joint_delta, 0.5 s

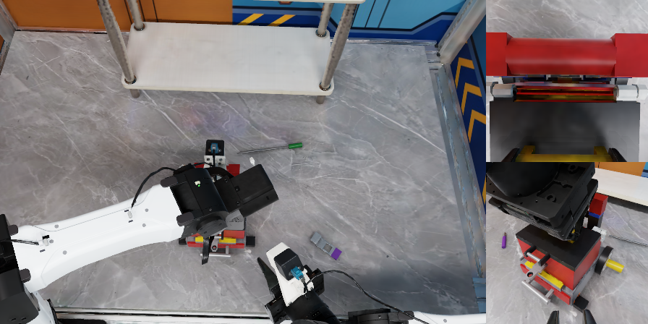R joints 94 35 21 -20 54 29, 123 -94 160, 77 54 -34, 57 -82 1, 18. L joints -63 103 89 -64 -21 -60, 227 -1 139, 40 0 -91, 0 -100 0, 61. Camera -43 -40 890, 43 -1 -90, 2 -100 2

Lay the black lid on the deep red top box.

R500500500500500500501 L496499509489501497512
